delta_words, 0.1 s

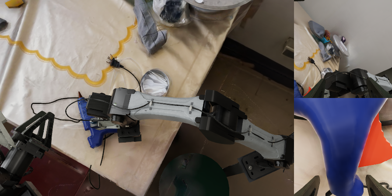R -51 1035 220, 5 100 -1, -7 2 100, 78. L -241 761 184, 46 1 89, 51 -82 -26, 70. Camera 1055, 0 96 29, 100 0 0

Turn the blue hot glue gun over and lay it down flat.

R right 12 up 61 near 2 tipaway 1 tipleft 2 L right 0 open 1
